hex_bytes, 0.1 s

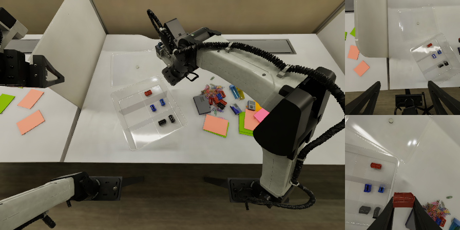R -2 429 368, -22 90 38, 76 -9 64, 34. L -340 257 222, 3 89 46, 100 -1 -4, 94. Camera 554, -1 91 41, 100 1 0

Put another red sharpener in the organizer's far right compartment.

83F7848337F1827869BEC800800800800800800000
